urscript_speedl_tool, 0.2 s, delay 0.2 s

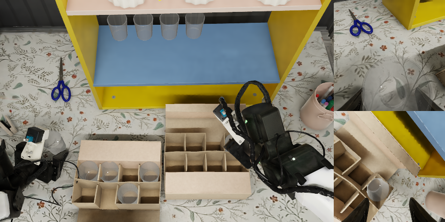R 181 725 311, -11 79 61, 70 -37 61, 57. L -315 851 319, 33 54 78, 92 1 -39, 72. Camera 869, 0 89 46, 100 0 0

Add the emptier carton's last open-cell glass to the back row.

speedl(in_tool([-0.037, -0.013, 0.051, 0.01, -0.08, 0.14]), a=5) # right
rq_move(95) # right
speedl(in_tool([0.000, 0.000, 0.000, 0.02, 0.00, 0.00]), a=5) # left
rq_move(51) # left
